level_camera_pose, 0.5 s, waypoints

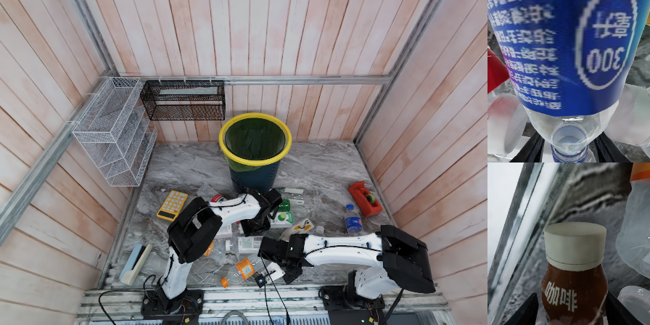R 136 862 222, -3 99 12, -54 -12 83, 62. L 41 869 357, -2 100 5, 95 0 30, 45. Camera 891, 0 77 63, 100 0 0
R534715305497599512446488583062 L510717339498600505595500530045

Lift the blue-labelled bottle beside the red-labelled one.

R535699305497599511446489583040 L510717339498600505595500530044
